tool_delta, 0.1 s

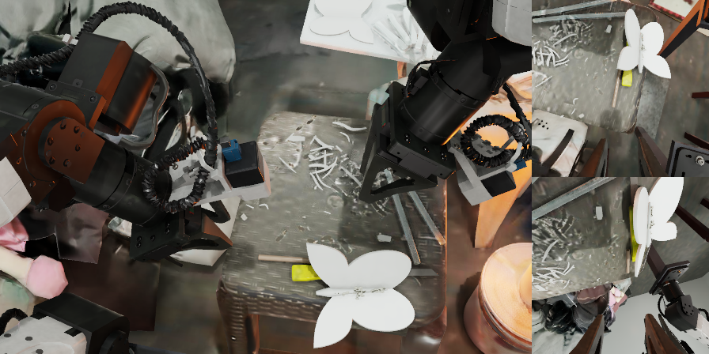R 68 451 276, -50 85 -17, -14 -27 -95, 37. L -94 458 229, 54 84 3, 7 -1 -100, 27. Camera 582, -8 84 53, 100 10 0

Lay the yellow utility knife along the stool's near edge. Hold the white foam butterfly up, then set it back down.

R499504495502499498501 L500500500500500500499
